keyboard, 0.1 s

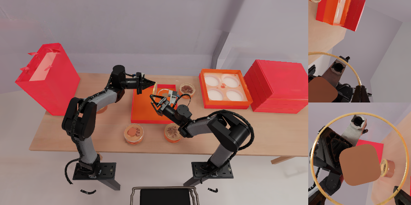R 10 704 492, -79 -9 61, 7 97 23, 92. L 13 645 558, 100 4 8, 1 -93 36, 2. Camera 909, 2 83 56, 100 -3 0

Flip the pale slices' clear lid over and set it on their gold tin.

R> w1 x4 L> x2
